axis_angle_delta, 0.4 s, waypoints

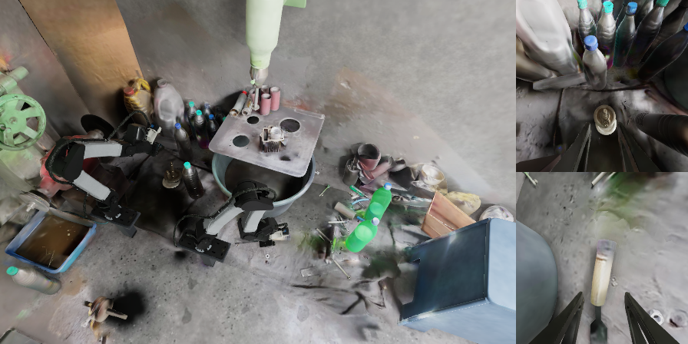R 192 -465 62, 42 -36 -83, -87 -42 -26, 55. L 361 183 288, 72 -8 -69, -15 -99 -4, 36. Camera -377 -610 1354, 56 21 -80, 34 -94 -1

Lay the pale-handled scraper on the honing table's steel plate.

right position: 1.7 0.0 -3.9; rotation: -0.81 -0.40 -0.44 2.5; gripper: 5.6
left position: 0.0 0.0 0.0; gripper: 3.7
